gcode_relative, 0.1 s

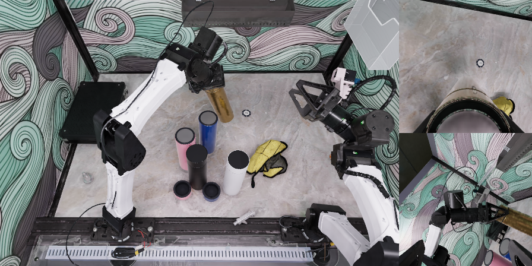R 264 -198 391, 61 76 23, 51 -15 -85, 94. L 401 17 276, 49 -29 -82, -6 -95 31, 64. Camera -176 46 858, 55 1 -83, 1 -100 -1

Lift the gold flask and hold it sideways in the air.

T1 G91 G1 X0.0 Y2.8 Z0.8 A0.2 B-0.2 C0.4 S94.6
T2 G91 G1 X-7.9 Y1.8 Z12.4 A-5.4 B-1.7 C0.0 S47.3
